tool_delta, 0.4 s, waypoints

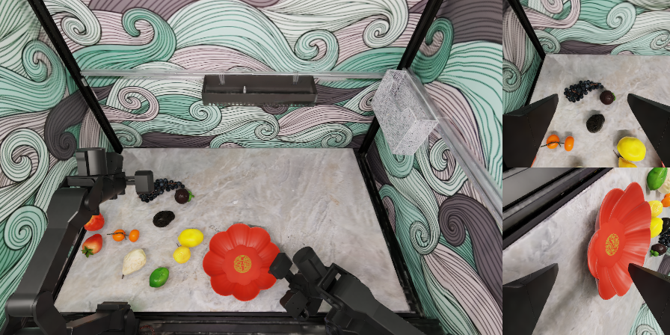R 87 814 244, -55 78 29, -62 -62 48, 86. L -358 606 476, 0 64 77, 100 -1 1, 86. Camera 894, 0 76 65, 100 0 0

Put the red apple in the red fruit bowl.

R463588398487483536499 L500500500
